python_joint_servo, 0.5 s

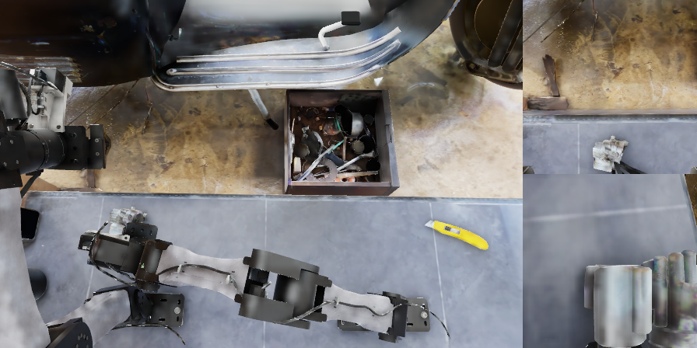R joints 79 139 108 -25 17 -10, 160 302 23, 39 46 -80, 92 -21 33, 19. L joints 12 77 98 -83 6 11, 279 313 307, 46 0 -89, -1 -100 -1, 92. Camera 44 -5 885, 30 1 -95, 2 -100 0
right.servo_j([1.379, 2.426, 1.886, -0.429, 0.302, -0.170])
right.gripper.move(0.019)
left.servo_j([0.202, 1.343, 1.705, -1.454, 0.103, 0.190])
left.gripper.move(0.092)

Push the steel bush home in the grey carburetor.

right.servo_j([1.388, 2.386, 1.879, -0.429, 0.302, -0.173])
right.gripper.move(0.018)
